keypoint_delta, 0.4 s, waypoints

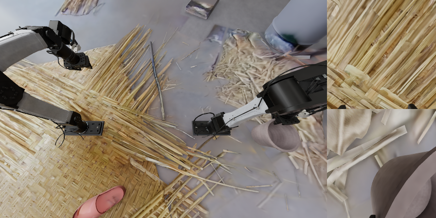R 610 597 153, 26 95 -19, 2 -21 -98, 16. L -455 524 455, -6 97 24, 98 1 20, 59. Camera 746, 0 93 36, 100 0 0

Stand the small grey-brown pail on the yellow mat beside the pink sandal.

R501481498515491476513497508 L500500500505499501496500499
